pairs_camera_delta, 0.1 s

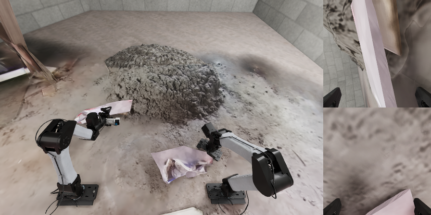R 284 287 847, -1 62 79, 77 50 -39, 94. L -378 41 996, 25 -51 82, -12 83 55, 94. Camera 872, 1 -62 -79

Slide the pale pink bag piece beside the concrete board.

R: position x=-51 y=+17 z=-12 rotation rx=-1.0 ry=+1.5 rz=+1.9 grip=-1 | L: position x=+3 y=-7 z=+19 rotation rx=-2.4 ry=-0.7 rz=-1.2 grip=+1
